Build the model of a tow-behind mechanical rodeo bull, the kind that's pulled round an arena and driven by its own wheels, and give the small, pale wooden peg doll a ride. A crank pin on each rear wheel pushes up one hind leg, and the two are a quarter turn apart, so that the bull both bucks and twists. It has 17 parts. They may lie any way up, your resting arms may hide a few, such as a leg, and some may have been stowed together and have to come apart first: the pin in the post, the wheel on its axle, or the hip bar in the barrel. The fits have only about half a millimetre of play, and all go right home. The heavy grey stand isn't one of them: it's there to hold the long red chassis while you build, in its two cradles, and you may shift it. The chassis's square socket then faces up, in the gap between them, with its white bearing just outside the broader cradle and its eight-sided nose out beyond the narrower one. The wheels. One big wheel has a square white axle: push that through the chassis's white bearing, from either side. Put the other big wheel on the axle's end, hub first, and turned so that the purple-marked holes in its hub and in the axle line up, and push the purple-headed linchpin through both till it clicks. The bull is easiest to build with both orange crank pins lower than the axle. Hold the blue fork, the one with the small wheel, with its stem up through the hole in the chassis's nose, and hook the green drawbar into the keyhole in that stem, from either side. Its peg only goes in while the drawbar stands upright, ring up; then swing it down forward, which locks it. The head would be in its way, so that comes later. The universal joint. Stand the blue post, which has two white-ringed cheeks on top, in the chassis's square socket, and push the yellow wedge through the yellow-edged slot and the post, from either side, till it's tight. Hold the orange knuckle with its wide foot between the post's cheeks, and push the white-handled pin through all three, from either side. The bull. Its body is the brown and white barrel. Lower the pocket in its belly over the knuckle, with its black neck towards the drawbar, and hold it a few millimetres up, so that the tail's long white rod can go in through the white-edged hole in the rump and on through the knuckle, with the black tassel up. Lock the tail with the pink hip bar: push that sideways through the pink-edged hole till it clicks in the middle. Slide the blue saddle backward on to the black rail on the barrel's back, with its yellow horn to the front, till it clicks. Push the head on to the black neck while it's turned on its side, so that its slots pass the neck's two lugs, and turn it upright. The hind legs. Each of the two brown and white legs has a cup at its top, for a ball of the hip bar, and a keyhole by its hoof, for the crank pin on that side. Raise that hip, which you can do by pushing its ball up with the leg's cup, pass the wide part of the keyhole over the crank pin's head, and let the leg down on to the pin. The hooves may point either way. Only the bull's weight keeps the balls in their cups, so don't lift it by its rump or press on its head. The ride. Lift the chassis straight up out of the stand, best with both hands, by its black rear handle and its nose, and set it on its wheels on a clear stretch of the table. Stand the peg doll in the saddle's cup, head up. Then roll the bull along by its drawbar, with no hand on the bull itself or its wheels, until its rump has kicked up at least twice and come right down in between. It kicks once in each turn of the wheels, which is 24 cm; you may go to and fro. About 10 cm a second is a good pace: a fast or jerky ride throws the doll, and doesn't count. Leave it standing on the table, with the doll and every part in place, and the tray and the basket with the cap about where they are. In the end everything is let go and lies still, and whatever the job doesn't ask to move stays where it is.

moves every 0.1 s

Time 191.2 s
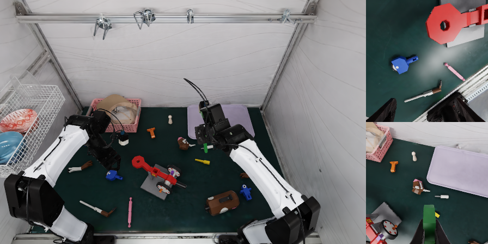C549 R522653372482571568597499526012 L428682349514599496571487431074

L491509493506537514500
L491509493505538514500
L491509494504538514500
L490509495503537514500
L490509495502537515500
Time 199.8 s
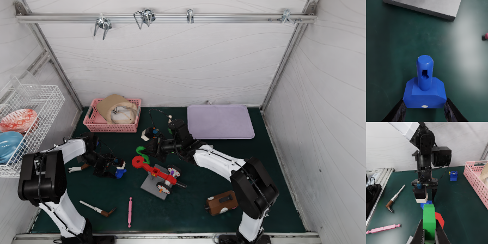C549 R460668357405532505507504600012 L423716357550587499485507401047

R470491491508482510490 L531486511501494467490
R486493496505492506490 L530488509500494466490
R492494501503497504490 L529488507499494466490
R495496499502497502490 L528488506499494466490
R496498497501497501490 L527486506499494466490
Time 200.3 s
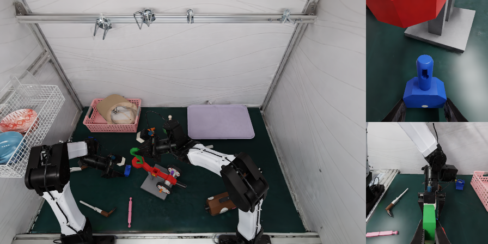C549 R453669357403526496496499600012 L433717359580560501496507400047

R496498497500497501490 L526486505499494467490
R496498497500497501490 L524486505498494467490
R496498497500497501490 L522488504498494472490
R496498497500497501490 L521489504497495476490
R496497497500497501490 L520491504497496483490
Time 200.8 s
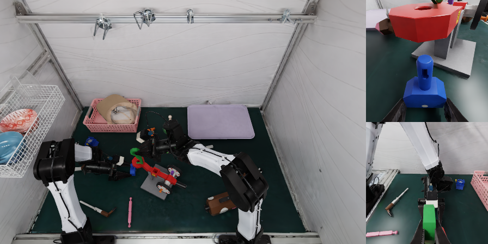C549 R453670357404526496496499600012 L440718360595531506505503400047

R497497497500497501490 L519492505497497488490
R497497497 L518493504497498493490
R498497498 L516493504497499497490
R499497499 L514493504
R500498499 L512493503
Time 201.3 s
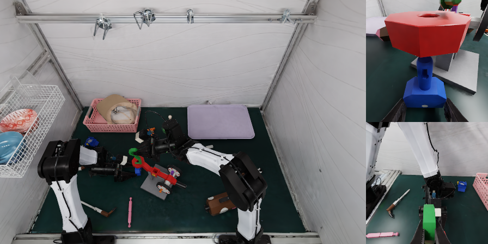C549 R452669356403525494493499600012 L446718360597524506507499400047

L511493502
L510493502
L507493500500501502490
L505493498
L503493498
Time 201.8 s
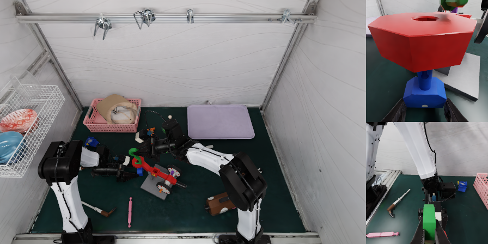C549 R452669356403525494493499600013 L449718360597524506507499400047

L503493498
L503493499
L502493499
L502493500
L503493500
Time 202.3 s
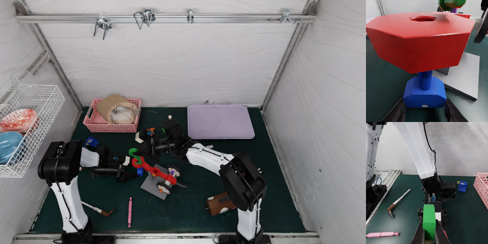C549 R452669356403525494493499600013 L449718359597524506506499400047

L502493500
L501494500
L500495500
L500497500
L500498500
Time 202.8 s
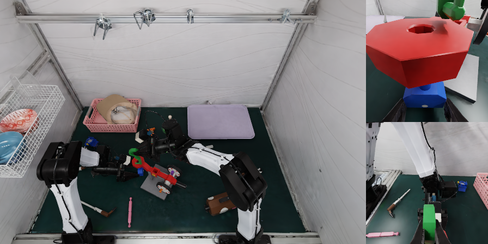C549 R452669356403525494493499600013 L449717359596526505506499400047

L500498500
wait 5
R500502503500502499490 L500497501
R499505505499504498490 L501496501499500498490
R498505504500503499490 L500496501
R498505502500501500490 L500496502
R499507501 L500496503500500499490
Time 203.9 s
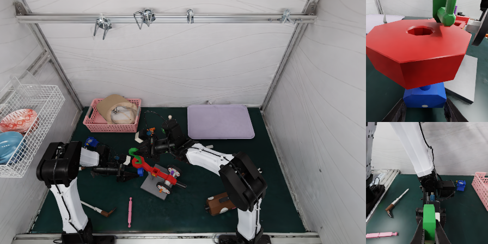C549 R452669356403526495495499600013 L449716359596526505506497400047

R499509502 L501496504502501499490
R499511501 L501496504
R500513500 L500496505
R500514500 L500497505
R500512501 L500497506503500499490
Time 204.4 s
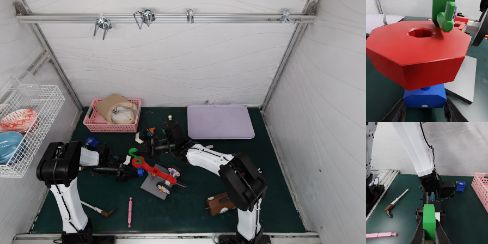C549 R452670356403525496495498600013 L449716359596526505506496400047

R499510501 L500497504
R499510501 L500498503
R499510501 L500499502
R500510501
R500510500497500498490
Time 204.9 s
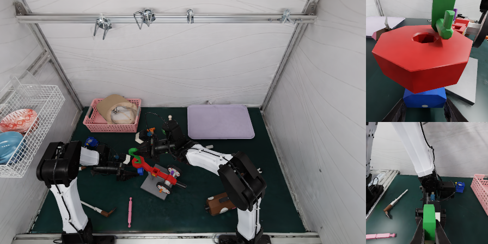C549 R452670357403524496495496600013 L449715360597525505506498400047

R501510500497500498490
R501510500497500497490
R501510500497501497490
R501510500496501497490
R501509500497501497490
R501509500497501497490
R501509500497501497490
R501509500497500497490
R501509499497500497490
R501507499497500498490
R501507500497500498490
R501507499497500498490
R501507499497500498490
R501507499497500498490
R501506499497500498490
R501506499497500498490
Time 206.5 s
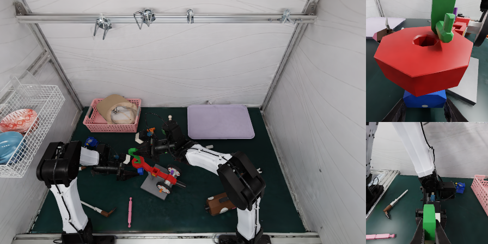C549 R451670357403523495494496600013 L449715360597525505506499400047

R502506499497500498490
R502506499498500498490
R502506499498500498490
R502506499497500498490 L500500499
R502506499497500498490 L501499499499500500490
R502506499498500498490 L501498499
R501506499498501498490 L500496499
R501506499498501498490 L500495499
R502506499497500498490 L500494499
R502506499497500498490 L500492499
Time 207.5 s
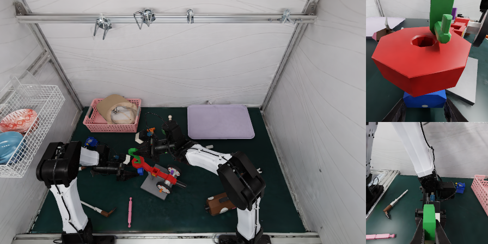C549 R451670357403523495494496600013 L449715359597525505506498400047

R502506499498501498490 L500491500
R501506499498500498490 L500492500
R502506499498501498490 L500494501
R502506499498501498490 L500494501
R502506499498501498490 L500494501
R502506499498501498490 L500494501
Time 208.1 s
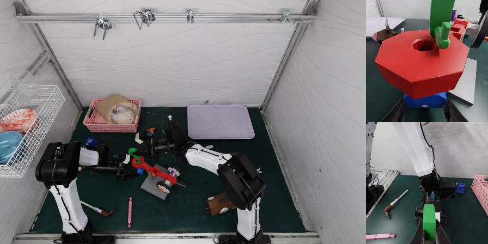C549 R451670357403523495494496600013 L449715359597525505506497400047

R501506499498501498490 L500494501
R502506499498501498490 L500494502
R502506499498501498490 L500494502
R502507499498501498490 L501495502
R502506499498501498490 L501498502
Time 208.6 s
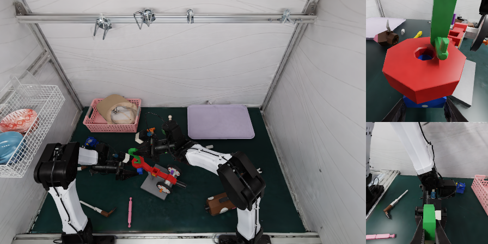C549 R451670357403523495494496600013 L449713359597525505506497400047

R502506499498501498490
R502506499498501498490 L500502501
R502506499498501498490 L500502501
R502506499498501498490 L500502501
R502506499498501498490 L500502501
R502506499498501498490 L500502501
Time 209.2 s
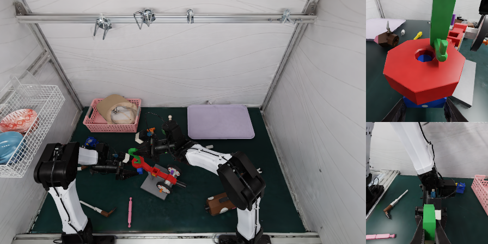C549 R451670357403523495494496600013 L449712360597525505506498400047

R502506499498501498490 L500502501
R502506499498500498490 L500502500
R502506499498500498490 L500503500
R501506499498500498490 L500503500
R502506499498500498490 L499499500500500499490
R502506499498500498490 L499495501500499497490
R501506499498500498490 L498491500499499498490
R502506499498500498490 L498487499
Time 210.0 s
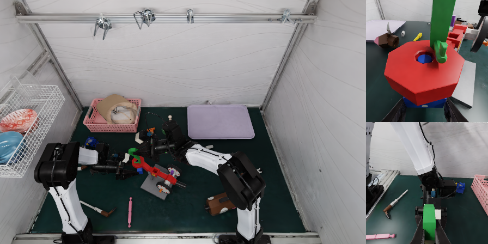C549 R451670357403523495494496600013 L450712360597524505506498400047

R502506499498500498490 L499483498
R502506499498500498490 L499480498
R502506499498500498490 L499479499
R501506499498500498490 L498480500
R502506499498500498490 L498485500501500500490
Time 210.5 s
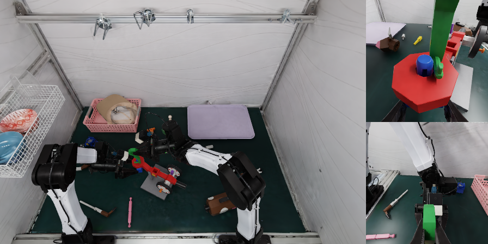C549 R451670357403523495494496600013 L450708360597523505506497400047

R502506499498500498490 L499488501
R502506499498500498490 L499490501
R502506499498500498490 L499491502503499501490
R501506499498500498490 L498491502503499501490
R501506499498500498490 L498491502503499501490
R502506499498500498490 L498491502503499501490
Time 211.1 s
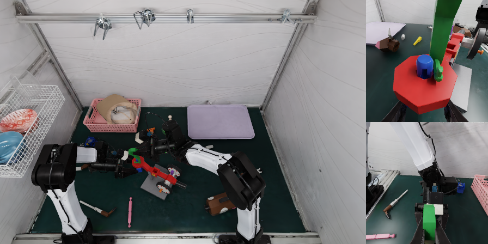C549 R451670357403523495494496600013 L450708359597523504505496400047

R501506499498500498490 L498491502503499501490
R501506499498500498490 L499493501
R501506499498500498490 L499496500
R501506499498500498490 L500497500
R501506499498500498490 L500497500
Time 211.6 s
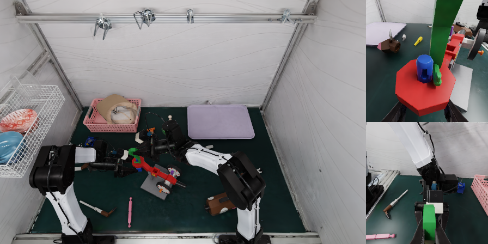C549 R451670357403523495494496600013 L449706360597525505506498400047

R501506499498500498490 L500498500
R501507499498500498490 L500498500
R501506499498500498490 L500498500
R501506499 L500498500
R501506499498500498490 L500498500
R501507499498500498490 L500498500
R501506499498500498490 L500498500
R501506499498500498490 L500498500
R502503498497500497490 L500498500
R503500498496500496490
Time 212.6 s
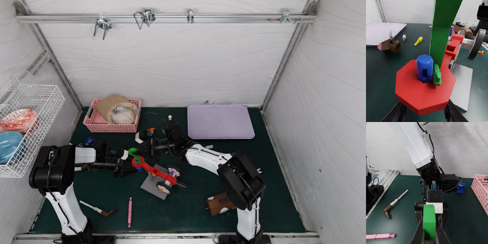C549 R451670357403523495494497600013 L449706360597525505506498400047

R503496497496500496490
R503491497497500497490
R502489498499500499490
R501488499502500502490
R509489498502499502490
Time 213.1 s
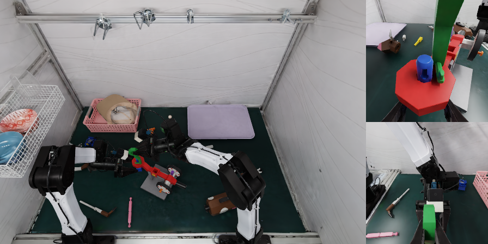C549 R451670357404526494494500600013 L449706360597525505506499400047

R517490497502498502490
R524491497502498502490
R529491497
R521490501502501501490
R510489504503503501490
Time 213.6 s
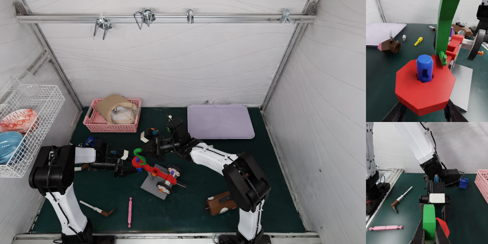C549 R457670356404526492492502600013 L449706360597525505506499400047

R505492506503502500490
R505494508502501500490
R505495513
R504495517502501499490
R502491517505503501490
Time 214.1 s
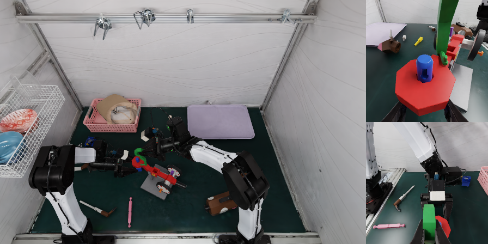C549 R457670357404527489490507599013 L449706360597525505506499400047

R502489516507505502490
R502492515509505503490
R502494515510505503490
R503495514509505502490
R503496513508505502490
R503496513507505501490
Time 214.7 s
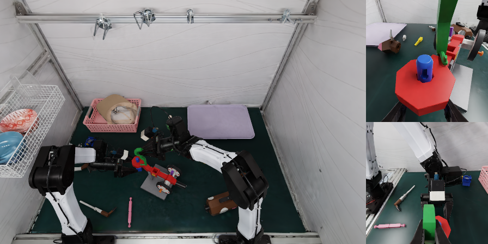C549 R457670357404527488490507599013 L449706360597525506506499400047

R503496513507505501490
R503495514507505502490
R503495514508505502490
R503495514508505502490
R503496513507505501490
R503496513507505501490
R503496513507505501490
R503496513507505501490
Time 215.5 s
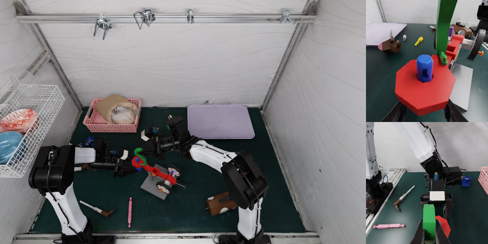C549 R457670357404526488490506599013 L449706360597525506506499400047

R503496512506504501490
R503496512506505501490
R503496512506505501490
R502496511506504501490
R502496510506504500490
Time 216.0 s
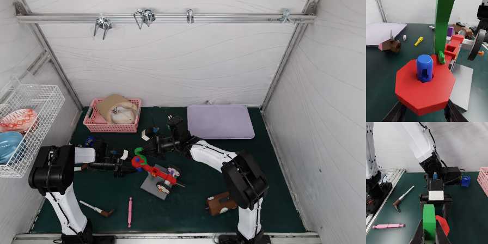C549 R458670357404526489490506599013 L449706360597525506506499400047

R502496510506504500490
R501496510506504500490
R501496509506504500490
R501496509506504500490
R501496509506504500490
R501496509506504500490
R501496509506504500490
R501496509506504500490
R501496509506504500490
R501496509506504500490
R501496509506504500490
R500494504505504500490
R499492500505504500490
R499490499505503500490
R500488498504502499490
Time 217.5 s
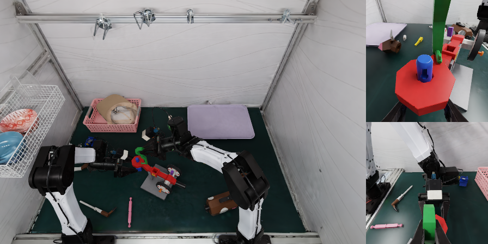C549 R458670358404526491492505600013 L449706360597525506506499400047

R497488503505502499490
R494487508507503500490
R493487508507502501490
R493488506506501502490
R493490503504499503490
